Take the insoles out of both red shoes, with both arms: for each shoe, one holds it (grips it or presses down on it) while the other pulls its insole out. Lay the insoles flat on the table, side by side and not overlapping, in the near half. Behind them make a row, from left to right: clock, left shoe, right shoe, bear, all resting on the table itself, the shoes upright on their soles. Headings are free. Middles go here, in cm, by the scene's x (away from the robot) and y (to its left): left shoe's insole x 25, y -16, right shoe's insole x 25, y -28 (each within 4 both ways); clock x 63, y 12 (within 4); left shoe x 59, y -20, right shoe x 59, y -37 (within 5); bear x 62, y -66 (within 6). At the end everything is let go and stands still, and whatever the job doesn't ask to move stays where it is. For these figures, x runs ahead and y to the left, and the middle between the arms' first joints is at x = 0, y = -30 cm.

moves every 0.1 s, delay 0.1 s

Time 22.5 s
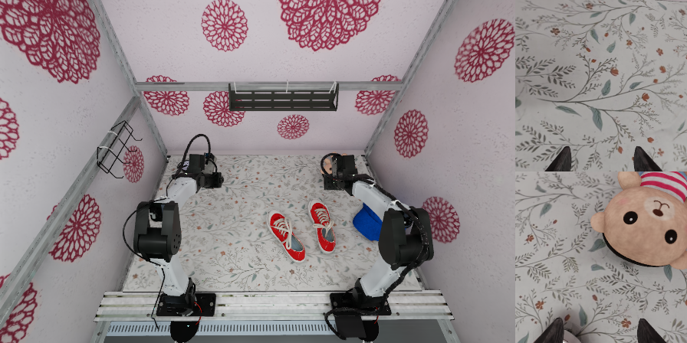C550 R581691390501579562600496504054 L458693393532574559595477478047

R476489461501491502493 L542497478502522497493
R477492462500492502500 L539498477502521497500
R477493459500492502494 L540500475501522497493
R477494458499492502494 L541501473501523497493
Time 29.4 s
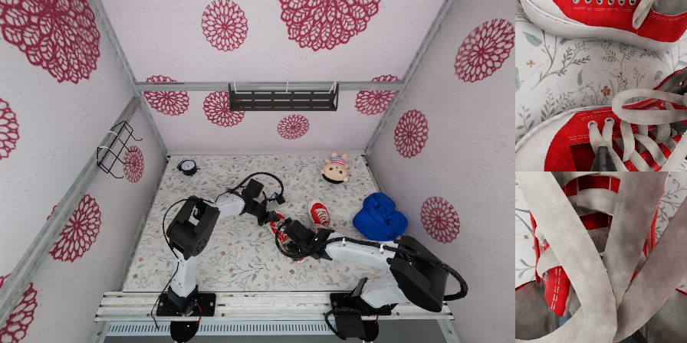C550 R537716326483593532588500548035 L524707352577563494512477403000

R504506497 L496507497498499504500
R504506497 L496507497498499503500
R504506497 L496507497498499503500
R503506497 L496507497498500503500
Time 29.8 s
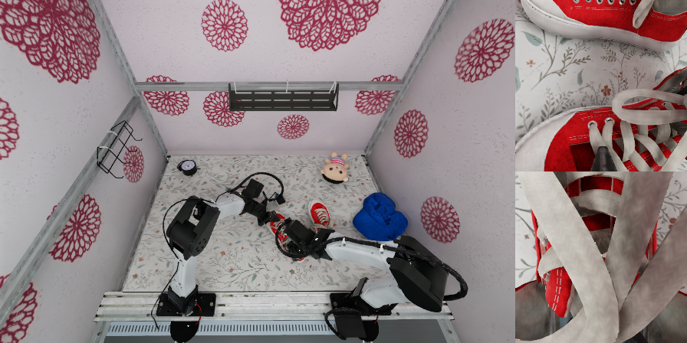C550 R537716326482593531587500549035 L524707352577563494512477403000

R504506497 L496507497498500503500
R504506497 L496507497498500503500
R504506497 L496507497498499503500
R504506497 L496507497497499503500
R504507497 L496508497498500503500
R504508497 L496509497498500503500
R504510497 L496510497498499503500
R504511497 L496510497497499503500
R504511497498500498464 L496510497498500503500
R504510497498500498464 L496510497497500503500
R505510495497501498484 L496510497497500503500
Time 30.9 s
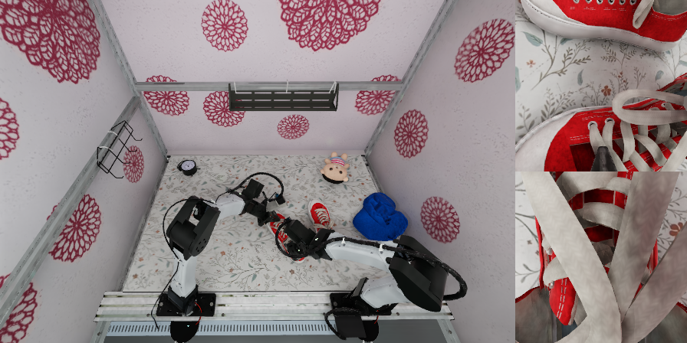C550 R536716327481593532587501549007 L524707352577563495512477403000

R507510494497500497493 L496510496497500503500
R508511494497500496493 L496510497497500503500
R508511494497500496493 L496510496497499503500
R507506495495500495493 L496510496497500503500
R506502495494500495493 L496510496497500503500
R504495497492500494493 L496510496497500503500
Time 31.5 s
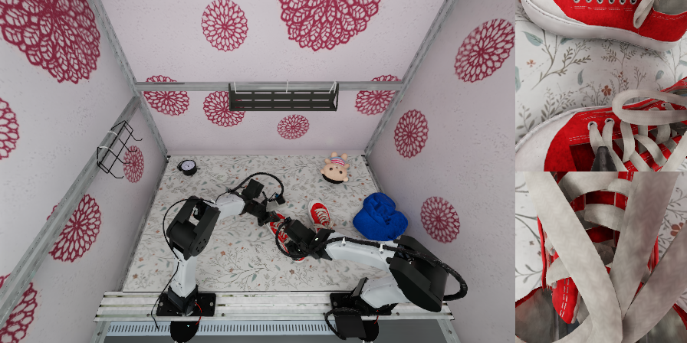C550 R536716327481593532588501548007 L524707352577563495512477403000

R504488497490500493493 L496510497497500503500
R503481497489500492493 L496510496497500503500
R503476497488500492493 L496510497497500503500
R502472496489500494493 L496510496497500503500
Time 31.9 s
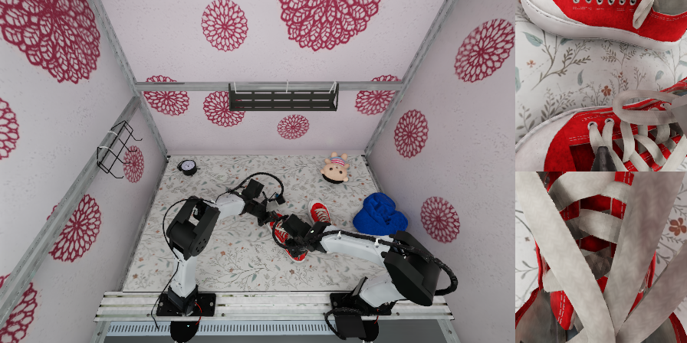C550 R537714327488597522588500548007 L524707352577563495512477403000

R503471494490500495493 L496510496497500503500
R505473490493500497493 L496511496497500504500
R507476487496500498493 L496511497497499504500
R509478484497500498493 L496511497497499504500
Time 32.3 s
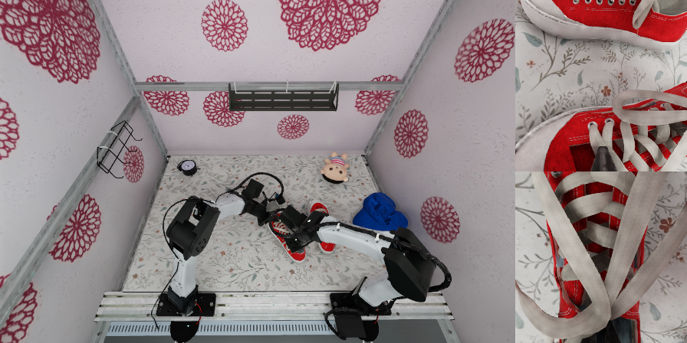C550 R537709327492598516587500549007 L524707352577563495512477403000

R509476483 L496511497497500504500
R511474480 L495511497497500504500
R512474479 L495511497497499504500
R517472470501501500493 L494511498497499504500
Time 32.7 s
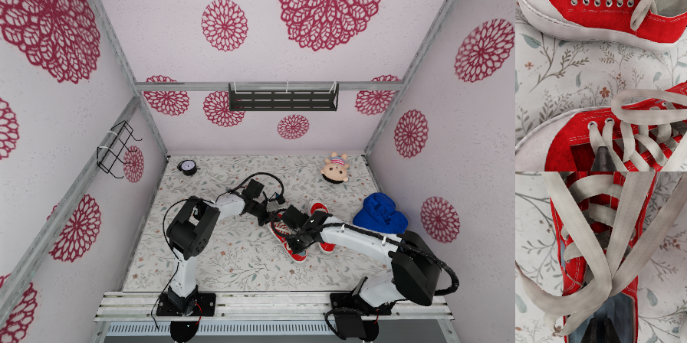C550 R538705324491598515587500549007 L524707351578563494511477403000

R522471462502502501493 L494512498498499504500
R526471454506502503493 L493512499498499505500
R527472453508502505493 L493511500498498504500
R525474459511503506493 L494510501498498504500
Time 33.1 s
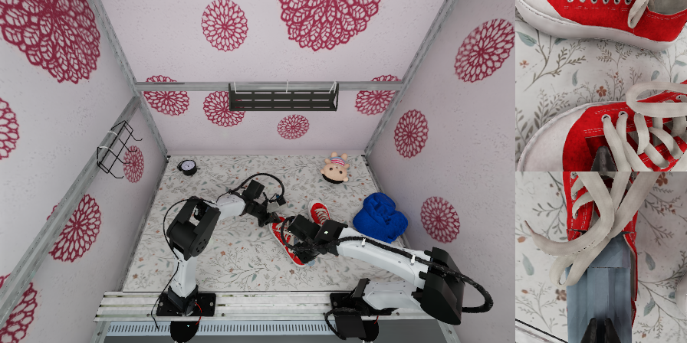C550 R545699311489598519586499551007 L524707350577563493511476404000

R518470470514504508493 L494509501498498504500
R513468480515505509493 L495509501499499503500
R510468487514506509493 L495509501499499503500
R508472492512507509493 L495509501498499503500
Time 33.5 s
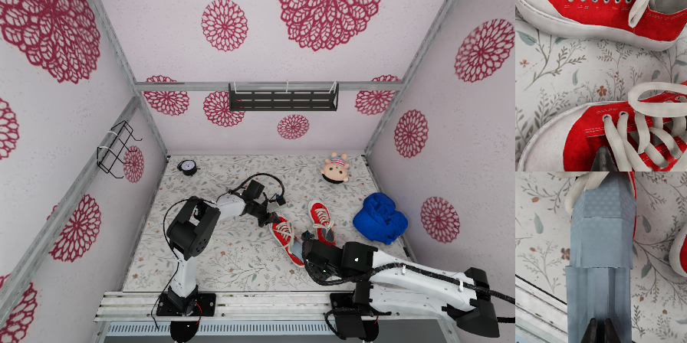C550 R550692301483594530584498554007 L524707350577563493511476404000

R506474497511507508493 L495509500498499503500
R503474502510507508493 L495509501498499503500
R501473505509507508493 L495509500498499503500
R499472506509506508493 L495509500498499503500
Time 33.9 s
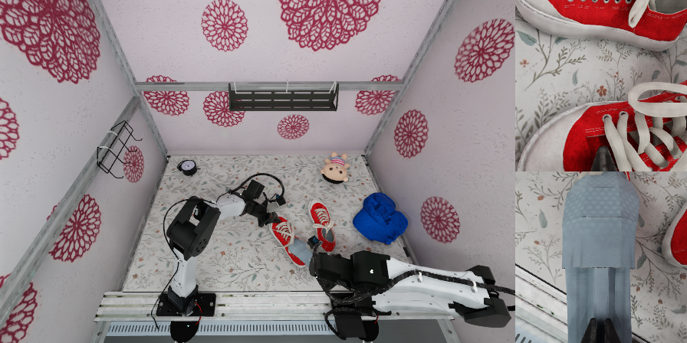C550 R552689298482592535585497552007 L524707350577563493511476404000

R499471506509505509493 L495509500498499503500
R499472506508505509493 L496509500498499503500
R499472506508505509493 L496509500498499503500
R499473506508505508493 L496509500498499503500
